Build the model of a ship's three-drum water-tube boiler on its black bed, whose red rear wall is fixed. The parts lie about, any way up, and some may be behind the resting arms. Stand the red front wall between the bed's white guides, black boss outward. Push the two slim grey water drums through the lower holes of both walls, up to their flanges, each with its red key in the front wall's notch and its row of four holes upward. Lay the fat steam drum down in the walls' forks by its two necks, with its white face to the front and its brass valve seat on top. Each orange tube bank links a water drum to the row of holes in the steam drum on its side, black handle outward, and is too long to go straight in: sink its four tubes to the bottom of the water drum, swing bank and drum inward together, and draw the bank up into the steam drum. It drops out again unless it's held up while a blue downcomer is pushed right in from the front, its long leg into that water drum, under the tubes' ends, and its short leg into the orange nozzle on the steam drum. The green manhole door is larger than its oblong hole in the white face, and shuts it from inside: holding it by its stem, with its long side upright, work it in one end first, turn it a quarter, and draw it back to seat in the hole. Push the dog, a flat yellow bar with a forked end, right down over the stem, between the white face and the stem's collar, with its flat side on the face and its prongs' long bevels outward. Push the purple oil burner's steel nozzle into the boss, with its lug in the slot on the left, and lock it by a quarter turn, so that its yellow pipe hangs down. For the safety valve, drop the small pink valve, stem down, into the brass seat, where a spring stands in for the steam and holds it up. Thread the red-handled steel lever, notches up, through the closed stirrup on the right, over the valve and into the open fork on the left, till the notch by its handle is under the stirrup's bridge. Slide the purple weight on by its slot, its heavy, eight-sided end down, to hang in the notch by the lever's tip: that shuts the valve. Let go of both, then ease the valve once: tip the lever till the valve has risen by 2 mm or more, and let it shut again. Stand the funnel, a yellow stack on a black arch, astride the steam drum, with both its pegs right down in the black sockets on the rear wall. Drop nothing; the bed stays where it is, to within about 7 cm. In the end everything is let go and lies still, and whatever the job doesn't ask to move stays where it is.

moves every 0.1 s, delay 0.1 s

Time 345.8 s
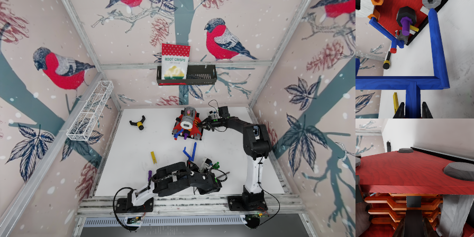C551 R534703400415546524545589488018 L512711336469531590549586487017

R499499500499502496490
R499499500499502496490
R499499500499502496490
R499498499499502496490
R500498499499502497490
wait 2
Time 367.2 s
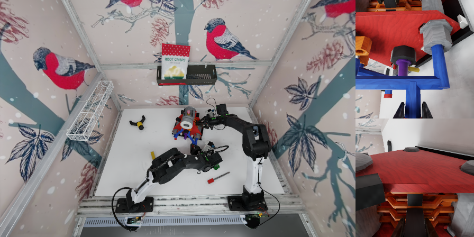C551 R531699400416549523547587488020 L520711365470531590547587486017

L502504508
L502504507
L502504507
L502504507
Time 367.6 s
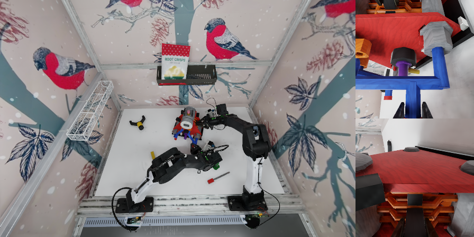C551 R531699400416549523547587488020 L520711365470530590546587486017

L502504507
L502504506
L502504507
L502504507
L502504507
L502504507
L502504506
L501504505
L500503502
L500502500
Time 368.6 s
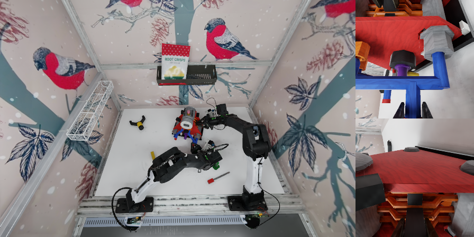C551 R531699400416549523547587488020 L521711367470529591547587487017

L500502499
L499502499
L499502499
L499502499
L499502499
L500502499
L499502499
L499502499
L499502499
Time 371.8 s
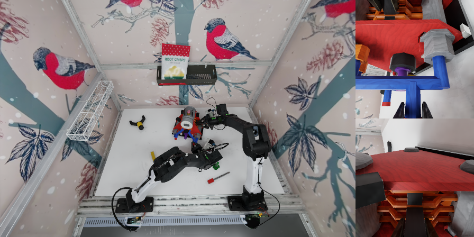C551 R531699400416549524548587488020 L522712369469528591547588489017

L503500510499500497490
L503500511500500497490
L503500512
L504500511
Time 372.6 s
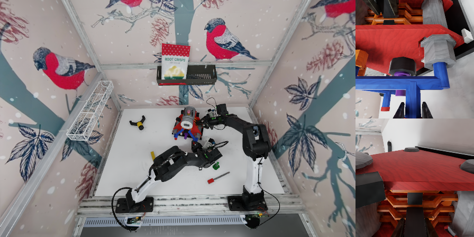C551 R531699400416549524547587488020 L523712371470528591547587489017

L502500507
L502500507
L502501507
R500500500500500500526 L503501507
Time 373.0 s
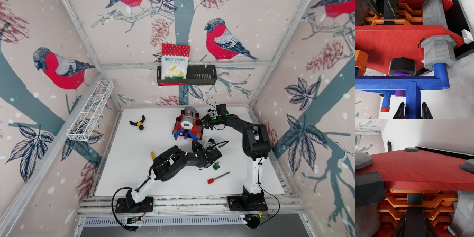C551 R531699400416549524547587488020 L523712371470528591547587489017

R500500499500500500526 L503501508
R505498499500501499515 L503501508499500498490
R511495498 L503501509
R515493496 L503501508
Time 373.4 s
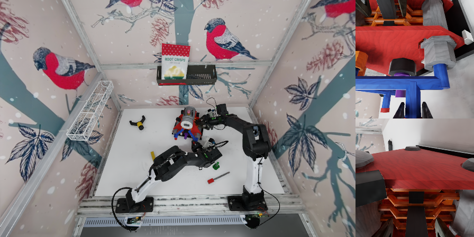C551 R531699400415548523547588488046 L523712371470528591547587489017

R519491496 L503501508
R518493497 L503501507
R514496497 L503501507
R508500497 L502501507
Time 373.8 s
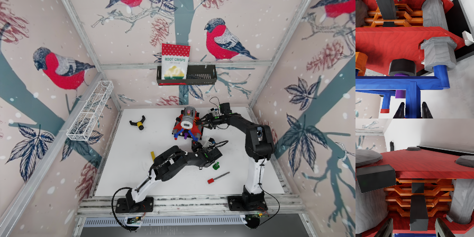C551 R535696399416548524547588488046 L523712372470528591547587489017

R504501498 L502501507
R503501499 L502501506
R503500500 L502501506
R503500500 L502501506
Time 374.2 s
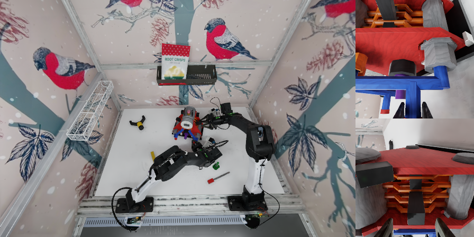C551 R537696398416549523547587487046 L523712372469528591547587489017

R503500501 L502501506
R503500501 L502501506
R503500501 L502501505
R503500501 L502501504
R503500501 L502501503
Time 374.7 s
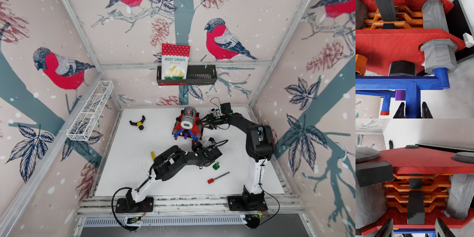C551 R537696398416549523547587487046 L523712373470528591547588489017

R503500501 L502501503
R503500501 L502501503
R502500501 L502501503
L502501503
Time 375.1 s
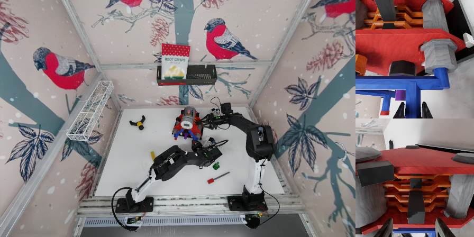C551 R537695398416549523547587488046 L523712373470528591547587489017

L502501503
R501502500 L502501503
R501502501 L502501503
R501502500 L502501503
R501502500 L502501503
R501502501 L502501503
R501502501 L502501503
R501502501 L502501503
R501502501 L502501503
R501502501 L502501503
R501502501 L502501503
L501503501499501500490
L500505499498501502490
L500505499498501501528
L500505499498501501528
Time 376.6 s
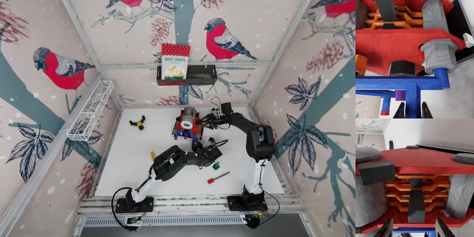C551 R537695398416549524547587488046 L523712373470528591547588489017

L500505499498501501520
L503505496498502502500
L505505493498503502500
L505506493498503502500
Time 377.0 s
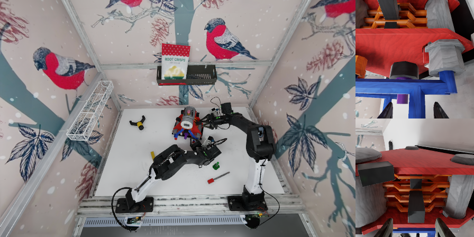C551 R537695398416549524548587488046 L522711374468528591547588490043

L507504488498503501500
L508503482498502501500
L509501477497502502500
L510500474497502502500
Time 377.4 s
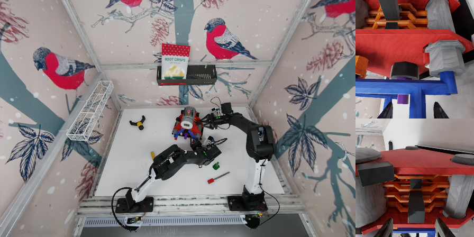C551 R537695398416549524548587488046 L522711374468528591548587490043

L509500472497503502500
L506501474497503501500
L505490471497505495500
L507477469497508488500
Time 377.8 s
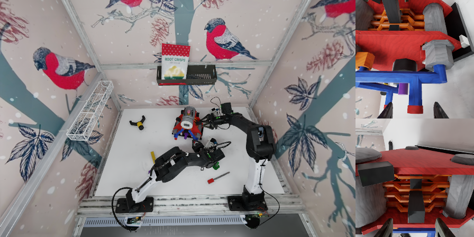C551 R537695398416549524548587488046 L525709369469528591549587489043

R499494493501499499500 L511454460497512479500
R499487486502499497500 L518432454496516470500
R498477477504499495500 L523418451496518465500
R497467471506499493500 L524419450495519464500
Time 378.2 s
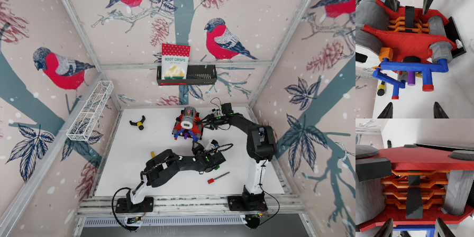C551 R538696397417550524549587488046 L525700361479532592557581485043

R495463468508498492500 L521427450494520468500
R491466466508498491500 L519435450493521472500
R489473464508498489500 L518438450492522474500
R489478464507498488500 L519436449492522474500
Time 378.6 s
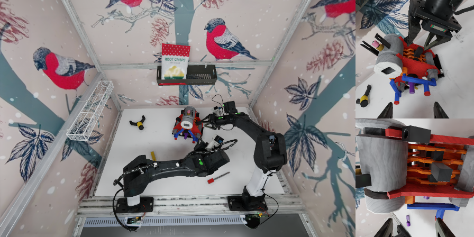C551 R538683388420553528554584495046 L531672349507535594579556474043

R487481464508498486500 L519432448492523474500
R485482465510499485500 L520427447493524474500
R480488466511499483500 L518423446494525474500
R477492468513499481500 L517423445494526474500
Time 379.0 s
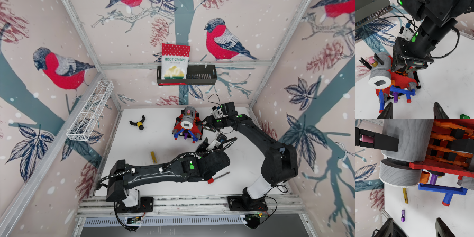C551 R532674375427561531565576505046 L537647334535532588584530455043

R474501475514500480500 L517424444494526474500
R473508480515501479500 L517426443494527474500
R472516487515502479505 L516432445495527475500
R470519494516503480505 L514437448496527476500
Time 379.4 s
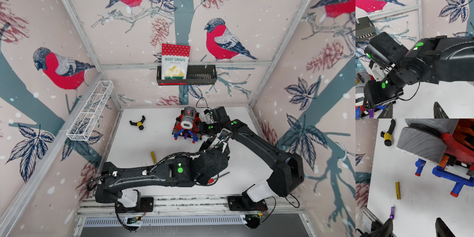C551 R522672365435568535576563517046 L541626323556524579580509440043

R470521501517503481500 L512446453497524478500
R468524507518504482500 L510450456497523479500
R468530510517504483500 L507459463498519482500
R467531511516503484500 L504464468498517485500
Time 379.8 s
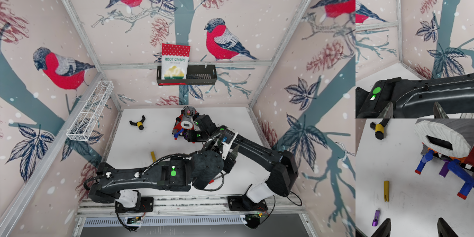C551 R512678360448574543585545526051 L545612312572514568569494428043

R467529511516503485505 L500472475499514488500
R467528511516503486505 L498476478499512491500
R464524511517502487500 L497480481499510493500
R462519512518502488500 L496483482499509494500
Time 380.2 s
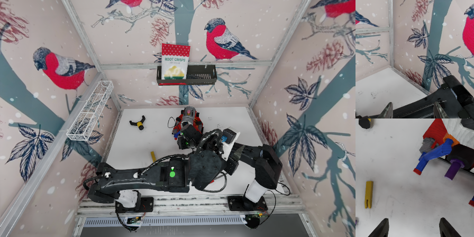C551 R501692359463577551592523532055 L547608309578508562563487423043

R461516512518502489500 L496484482499509495500
R461518510518502489500 L496485482499509495500
R462520507515502492505 L496485482499509495500
R462521505512502494505 L496485482499509495500
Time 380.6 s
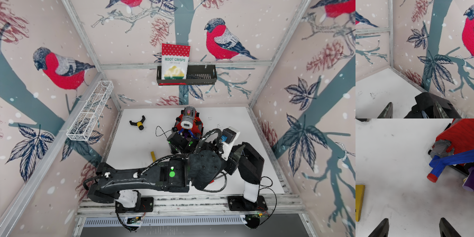C551 R490700360472575560593507536057 L547607309578508562563487423043

R462521502509502498500 L496485482499509495500
R461520500507503500500 L497486482499509495500
R460520494505503501500 L496487485499508496500
R459520489504503502500 L497491491500505497500
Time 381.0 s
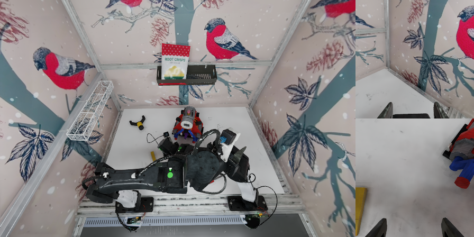C551 R479708360475573564593500537060 L546605306581506559559486421043

R460517482503503502500 L499495494500503498500
R463515476503504502500 L501498495500503499500
R469509470502504501500 L501498495
R474505466502504500500 L501498495
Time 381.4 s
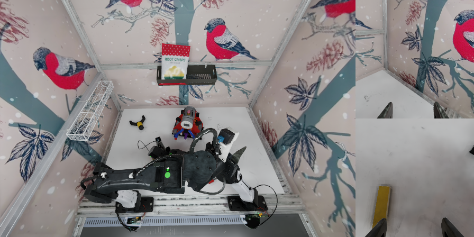C551 R466712354473571564592501538060 L546604306581505558558484420043

R482500465502505499500 L501498495
R487498467502505499500 L501498495
R494501476502505498500 L500498495
R498505485502505497500 L500498496
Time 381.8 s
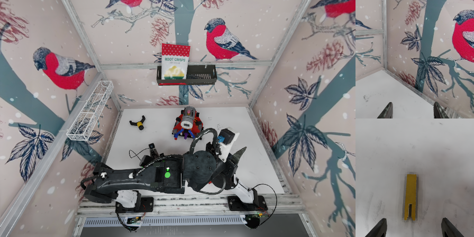C551 R459709342471571564592503539060 L546604305582505557557484420043

R498517502502505497500 L500498497
R496525514502505497500 L499498498
R495528517502504498500 L499498498
R494525516502503499500 L499498498
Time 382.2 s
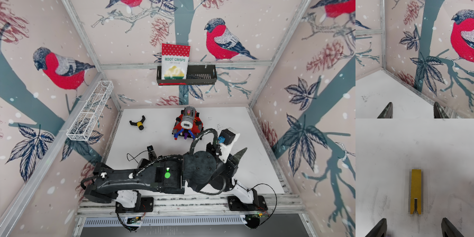C551 R457710340472571565593502538060 L546604305582505556556484419043

R495515513502503500500 L499498498
R494507508503502501500 L499498498
R493504504503501501500 L499498498
R494505503 L499498499
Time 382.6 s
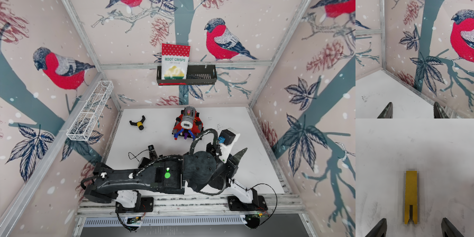C551 R458715344475572565593500535060 L546604304583505556556484419043

R495505502 L499498500
R495505502 L499499500
R495505502
R495505503
R495505503
R496506503
R496506502
R496507502
R496506502
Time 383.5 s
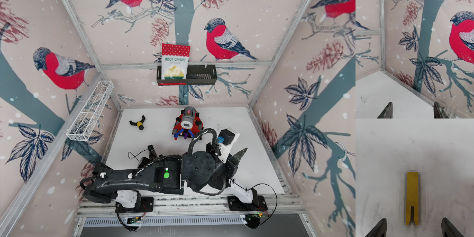C551 R457715344474571565593501536060 L546603304583504556556484419043

R496507502
R496507502
R496507502
R496507502
R496507502
R497506503
R499503503
R499500502
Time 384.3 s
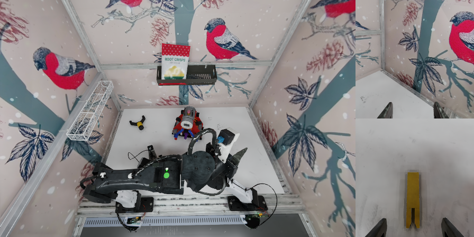C551 R457717345475571566594500535060 L546603304583504556556484419043

R499497502
R499497501
R500498501
hold
R498505504
R496511507
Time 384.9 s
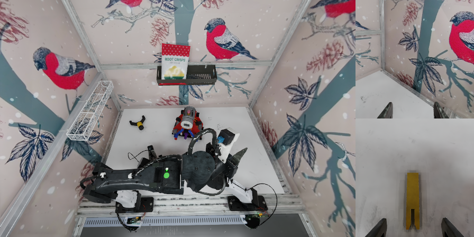C551 R456717345475571566594500535060 L546603304583504556556484419043

R494517510500500501500
R494520511
R494518514
R492514515
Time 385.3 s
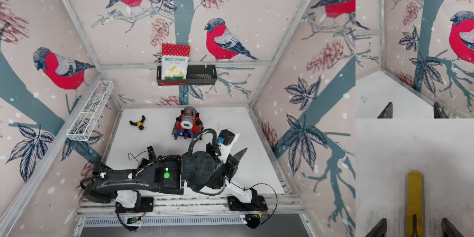C551 R455722347476570567594499535060 L546603304583505556556484419043

R491510512
R492508509
R494506504
R495504500
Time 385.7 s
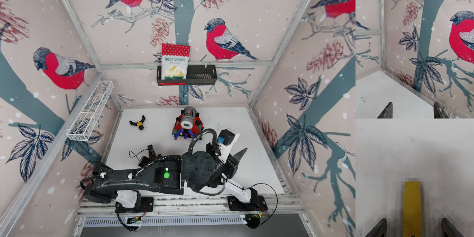C551 R454726351476569568594499534060 L546603304583505556556484419043

R496502499
R496502498
R497502498
R497502498
R497502498
R497503498
R497503498
R497503498
R497503498
R497503498
R497502498
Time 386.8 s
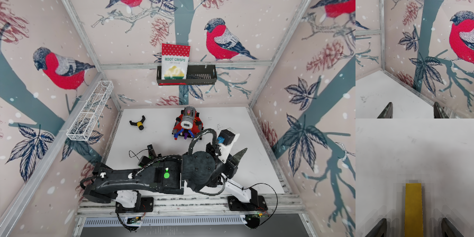C551 R454726352476569568594500534060 L546603304583505556556484419043

R498502499
hold
hold
hold
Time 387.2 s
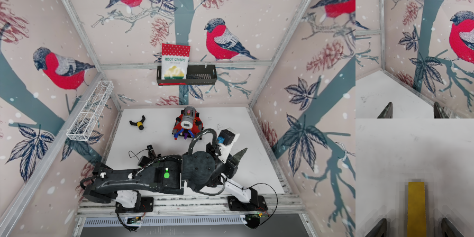C551 R453726351474570567594501535060 L546603304583505556556484419043

R500500501500500500460
R501500500500500500460
R501500501500500500466
R501500500500500500487
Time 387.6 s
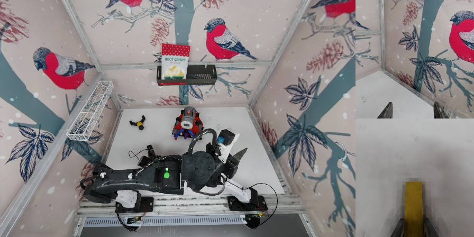C551 R453726351474570566594501535020 L546603304583505556556484419043

R501500500500500500489
R501500500500500500490
R501500500500500500490
hold
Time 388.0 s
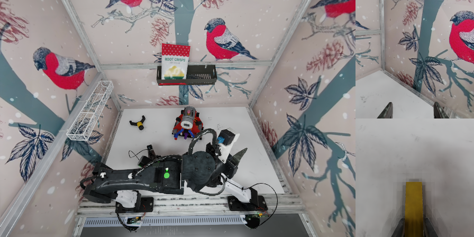C551 R453726351474570566593501536020 L546603304583505556556484419043

hold
hold
hold
hold
R502501500
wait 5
R502500500
R502501500
R502501500
R502500500
R502500500
R502500500
R502500500
R502500500
R502500500
R502500500
R502500500
R502500500
R502501500
R502500500
R502491500 L492495499
R502483500 L485491499
R510465496509500498490 L465497505
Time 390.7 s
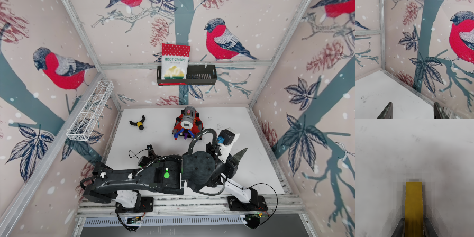C551 R453726351474570566593501536020 L546603304583505556556484418043

R517447492517499498490 L447504512
R528434485524498498490 L435520521499499500506
R527423480528498503490 L434528528498499500506
R528422474530497506490 L440539530485495503507
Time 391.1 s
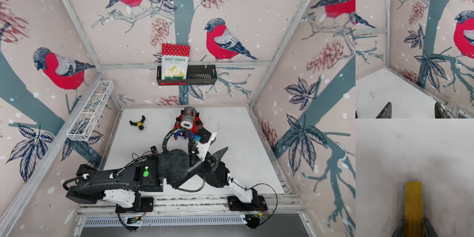C551 R464721348480566572592488537020 L529607309582505556556484419047

R530426474530498507490 L447545528472492506500
R531434478529499507490 L452553527462490509506
R529439481527500507490 L451565527456488512505
R523444485523501508490 L448569525454488512506
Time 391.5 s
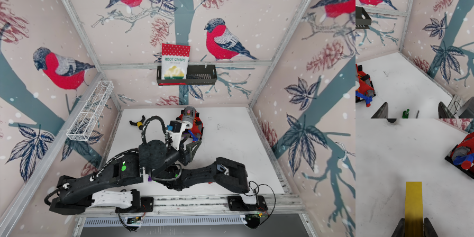C551 R476709339477550583589477539020 L512616319577518562564472429054

R517447487520501508490 L446570520452488512500
R509453490516502509490 L448570516451489511506
R505459492513502509490 L452569512450489510500
R500467495509502508490 L460571509449490509500
